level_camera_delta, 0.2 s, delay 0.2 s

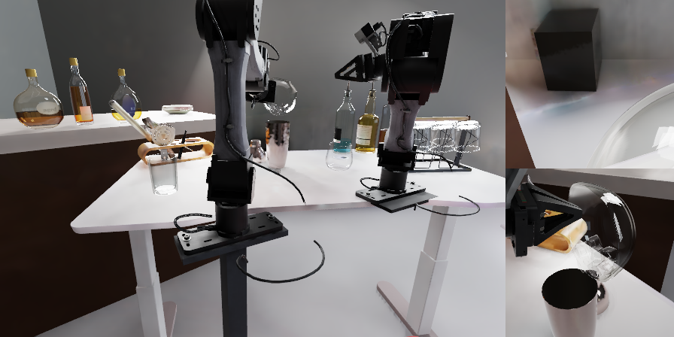R 269 -32 821, -81 21 54, 56 1 83, 92. L 35 29 946, 16 18 97, 98 7 -17, 7. Camera 276, 0 30 95, 100 0 0

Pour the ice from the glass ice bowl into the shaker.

R500500500500500500501 L497468490520499499493
